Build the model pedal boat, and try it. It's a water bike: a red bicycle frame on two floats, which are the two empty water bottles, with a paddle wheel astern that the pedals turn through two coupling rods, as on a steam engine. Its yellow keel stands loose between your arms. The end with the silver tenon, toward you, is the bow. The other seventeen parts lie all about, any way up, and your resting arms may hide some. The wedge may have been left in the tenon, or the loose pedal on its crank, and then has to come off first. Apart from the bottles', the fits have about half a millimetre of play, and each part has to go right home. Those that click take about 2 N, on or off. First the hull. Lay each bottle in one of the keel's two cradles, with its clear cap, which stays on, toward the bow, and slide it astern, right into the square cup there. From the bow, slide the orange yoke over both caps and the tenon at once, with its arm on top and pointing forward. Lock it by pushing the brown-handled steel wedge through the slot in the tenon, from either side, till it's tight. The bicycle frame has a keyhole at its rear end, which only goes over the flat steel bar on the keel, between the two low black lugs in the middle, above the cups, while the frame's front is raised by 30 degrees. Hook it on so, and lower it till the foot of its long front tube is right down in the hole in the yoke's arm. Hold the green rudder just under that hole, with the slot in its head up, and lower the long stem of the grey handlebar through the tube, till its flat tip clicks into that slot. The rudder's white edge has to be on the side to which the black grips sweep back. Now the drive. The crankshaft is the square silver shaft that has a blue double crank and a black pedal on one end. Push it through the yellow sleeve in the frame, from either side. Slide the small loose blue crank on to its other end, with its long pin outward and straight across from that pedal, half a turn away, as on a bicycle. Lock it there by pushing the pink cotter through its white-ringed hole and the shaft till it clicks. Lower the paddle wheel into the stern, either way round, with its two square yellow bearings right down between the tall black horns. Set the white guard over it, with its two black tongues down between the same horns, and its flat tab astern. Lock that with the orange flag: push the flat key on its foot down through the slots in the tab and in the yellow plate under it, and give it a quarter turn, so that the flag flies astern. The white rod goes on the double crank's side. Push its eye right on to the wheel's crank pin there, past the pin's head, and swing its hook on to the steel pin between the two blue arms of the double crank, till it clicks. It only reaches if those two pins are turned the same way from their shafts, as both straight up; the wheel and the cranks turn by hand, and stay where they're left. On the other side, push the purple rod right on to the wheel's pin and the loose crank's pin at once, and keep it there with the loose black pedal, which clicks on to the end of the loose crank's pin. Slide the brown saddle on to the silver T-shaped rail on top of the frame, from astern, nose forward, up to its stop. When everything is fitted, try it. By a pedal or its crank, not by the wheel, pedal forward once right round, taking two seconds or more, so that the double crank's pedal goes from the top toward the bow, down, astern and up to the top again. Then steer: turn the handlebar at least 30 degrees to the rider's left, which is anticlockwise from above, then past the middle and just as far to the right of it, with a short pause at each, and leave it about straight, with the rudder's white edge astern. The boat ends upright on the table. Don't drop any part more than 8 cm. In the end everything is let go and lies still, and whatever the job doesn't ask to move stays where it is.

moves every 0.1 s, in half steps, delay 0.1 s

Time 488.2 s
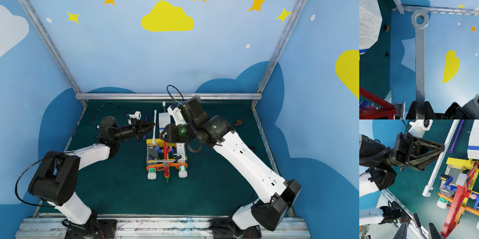C552 R484644340430567526571560537024 L472663369595499531496401509008

R498536507502502474500 L475562502482502497493
R500532506503502476500 L478550497485502499493
R497530503505500475500 L476552497485500499493
R494526502503500478500 L475554495483500499493
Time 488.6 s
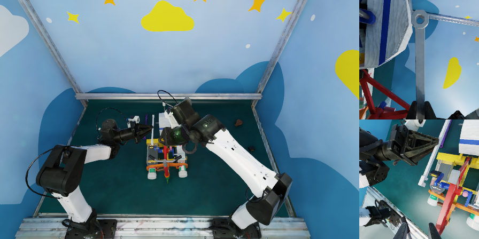C552 R484650341439575525578551536024 L469672372594502533496402518008

R497520503505500482500 L481546494485502499493
R497516503503498484500 L489538491487502498493
R496514501504498486500 L494532489491504497493
R494514500502498487500 L498530488491504499493
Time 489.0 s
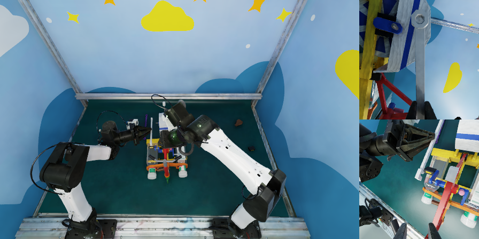C552 R484655340445580524581545537024 L466678374594504535496403524008

R493514498502498487500 L498530488491504499493
R493514498502498487500 L500528487491502499493
R494514500502498487500 L499528490489502499493
R494510500503498489500 L499528490489502499493
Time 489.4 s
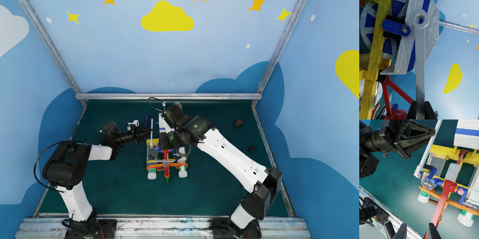C552 R483658340449583523583541538024 L466680374594505535496403525008

R494504502503498491500 L496522489491502499493
R496500501502500493500 L496518489493502498493
R496496501 L496516489493502498493
R496496501 L496514489493502498493
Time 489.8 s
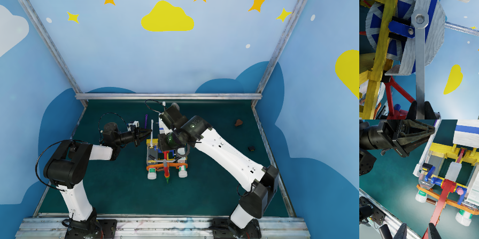C552 R483659340451584523584538539024 L467682374594505535496404527008

R494496502 L496514489494502500493
R494496502 L496514489494502500493
R496496501 L497512490
L498508492
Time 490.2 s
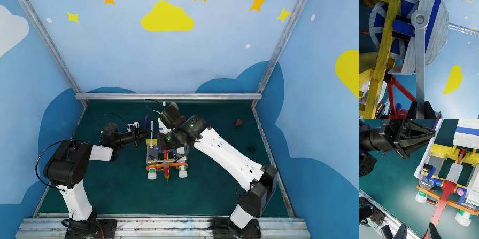C552 R482659340452585523584537539024 L466683374594506535496404528008

L501504496
L501502496
hold
hold
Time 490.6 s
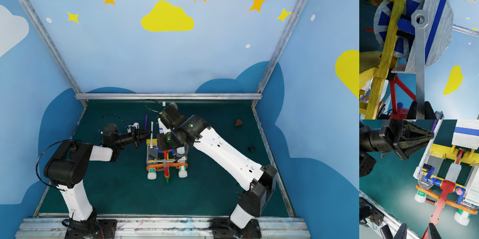C552 R482659340453585524585536539024 L466684373594506535496405530008

hold
hold
hold
hold
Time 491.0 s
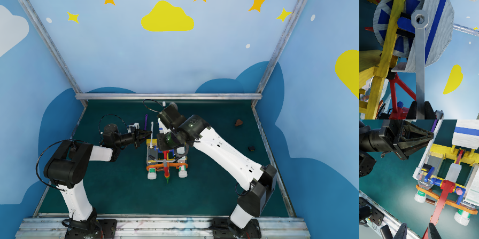C552 R482659340453585524585536539024 L466684373594506534496405530008

L506498498500502500493
L510498497501504497493
L514498498
L515500499
L513496500
L509494501
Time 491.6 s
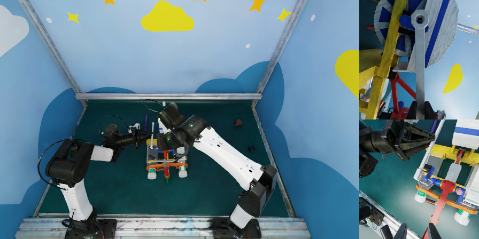C552 R482659340453585524585536539024 L467684372594506533495405530008

L506494504
L506494504
L506494504
L504494505
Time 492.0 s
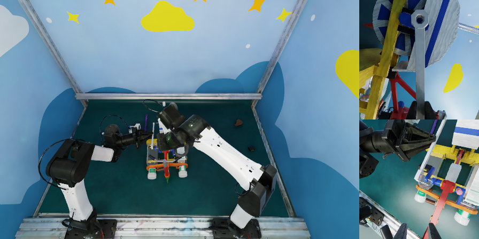C552 R482659340453585524585536539024 L468684372595505532495405530008

L502494506
L500494506
L500494506
L501494504
L501496504
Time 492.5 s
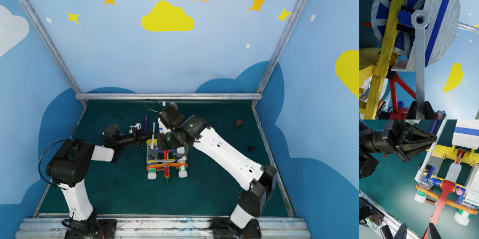C552 R482659340453585524585536539024 L468684372595505532495405530008

hold
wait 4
L501500502
L503500503
L505500503
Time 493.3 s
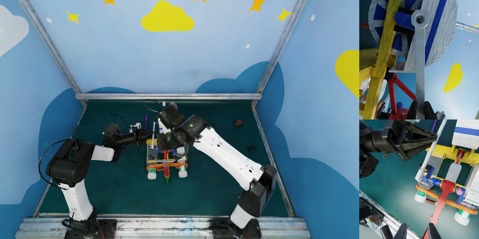C552 R482659340453585524585536539024 L469683372595505532495404529008

L507502502
L508504499
L508502499
L506502500
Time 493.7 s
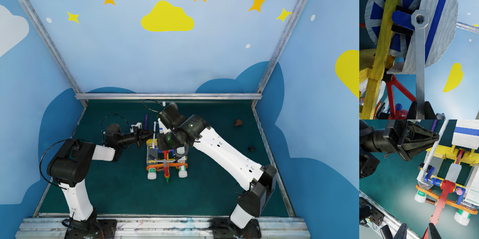C552 R482659340453585524585536539024 L470683373595505532495404529008

L506502500
L504500501
hold
hold
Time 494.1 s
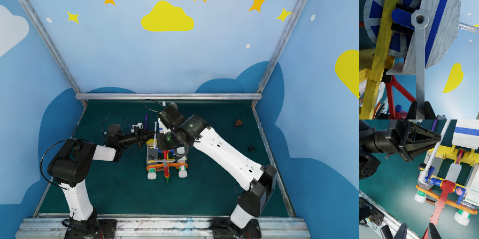C552 R482659340453585524585536539024 L471683373595505532495404529008

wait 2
L504500501
L509500501502500499493
L511500503
L511500501
L509500501
